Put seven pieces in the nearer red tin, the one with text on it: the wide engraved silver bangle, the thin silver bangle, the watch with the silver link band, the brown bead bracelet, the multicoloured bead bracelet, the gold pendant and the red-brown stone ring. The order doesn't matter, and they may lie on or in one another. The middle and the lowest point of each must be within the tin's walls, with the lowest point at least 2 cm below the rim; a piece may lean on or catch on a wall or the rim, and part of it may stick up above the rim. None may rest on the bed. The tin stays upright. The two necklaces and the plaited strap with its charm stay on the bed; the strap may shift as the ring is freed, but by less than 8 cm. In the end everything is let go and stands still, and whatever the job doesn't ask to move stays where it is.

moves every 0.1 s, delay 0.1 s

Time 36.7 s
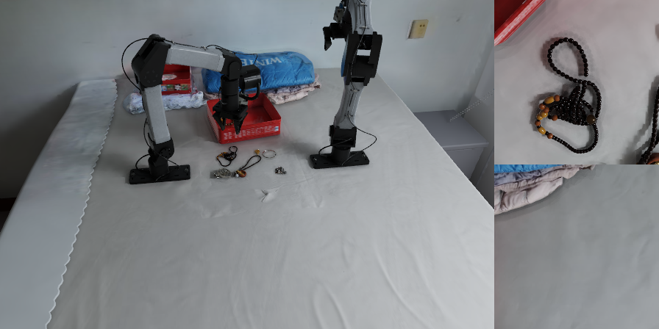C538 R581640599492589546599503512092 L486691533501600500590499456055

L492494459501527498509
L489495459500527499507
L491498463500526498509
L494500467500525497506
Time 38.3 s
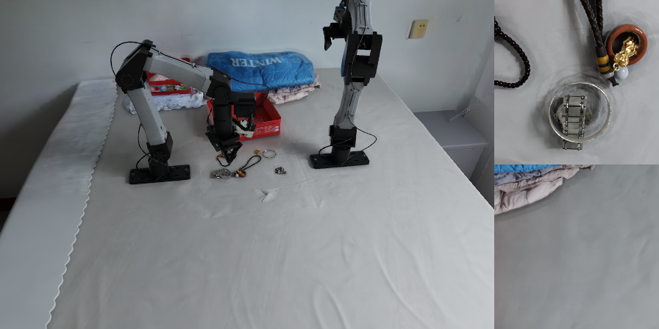C538 R581640599492589546599503512092 L481696507500600500555500416071

hold
hold
hold
L500510499
L500522498
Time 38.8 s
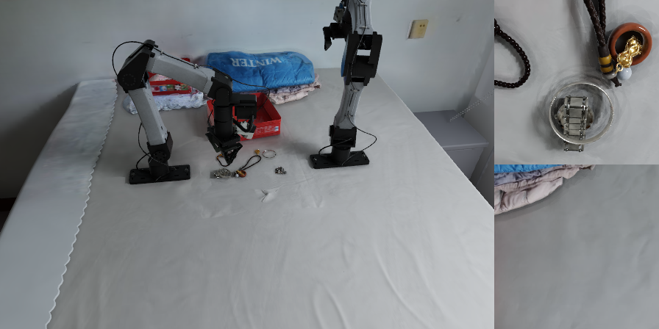C538 R581640599492589546599503512092 L481697507500600500555500416071

L498528498
L496528498
L497524498
L497522497
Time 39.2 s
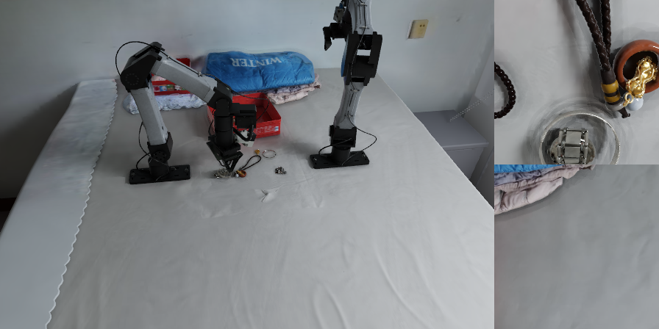C538 R581640599492589546599503512092 L481706507500600500555500416071

L498518497
L498515498
L499511498
L499509498
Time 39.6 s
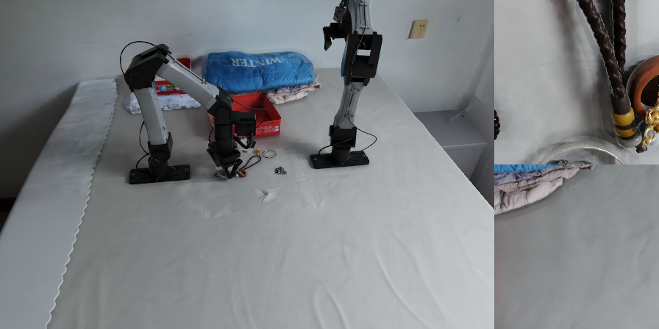C538 R581640599492589546599503512092 L481713506500600500555500416071

L499505498500500500495
L499502498500500500495
L500500498500500500492
L500500499500500500492
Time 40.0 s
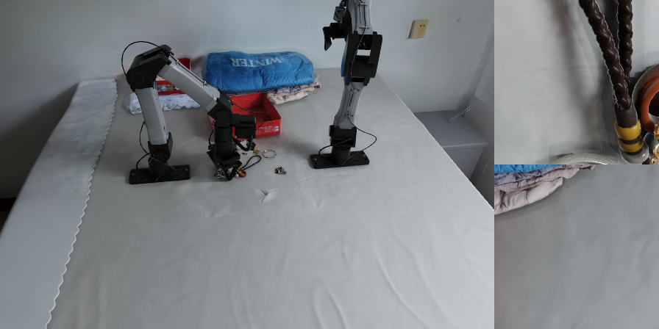C538 R581640599492589546599503512092 L481714506500600500555500416065

L500500499500500500492
L500500499500500500492
L500500499500500500492
L500500499500500500492
